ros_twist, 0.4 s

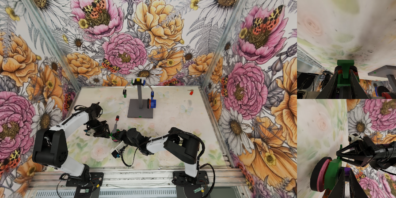R 214 145 117, 39 87 -30, 9 28 95, 11. L 236 200 79, -11 -41 -91, 99 -3 -11, 28. Camera -140 -58 887, 64 -1 -77, -1 -100 0

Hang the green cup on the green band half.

right_twist: {linear: {x: 0.000, y: 0.000, z: -0.001}, angular: {x: -0.01, y: 0.00, z: 0.00}}
right_gripper: {position: 0.000}
left_twist: {linear: {x: -0.001, y: -0.001, z: 0.001}, angular: {x: 0.00, y: 0.00, z: 0.00}}
left_gripper: {position: 0.028}
